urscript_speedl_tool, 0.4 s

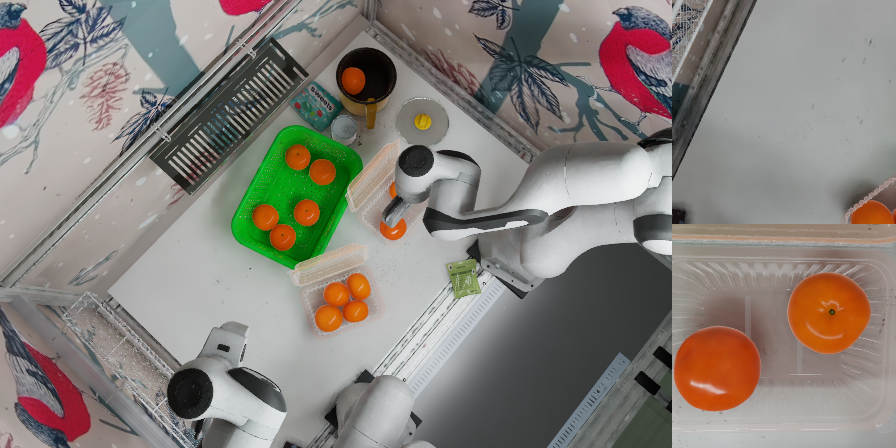R 201 1306 311, 12 99 -4, 66 -5 75, 76. L -203 1071 -94, 0 100 1, 29 -1 96, 0. Camera 1523, 1 98 19, 100 -1 0

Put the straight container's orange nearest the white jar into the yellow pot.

speedl(in_tool([0.004, 0.002, -0.004, 0.01, 0.00, -0.02]), a=5) # right
rq_move(7) # right
speedl(in_tool([0.000, 0.000, 0.000, 0.00, 0.00, 0.00]), a=5) # left
rq_move(255) # left
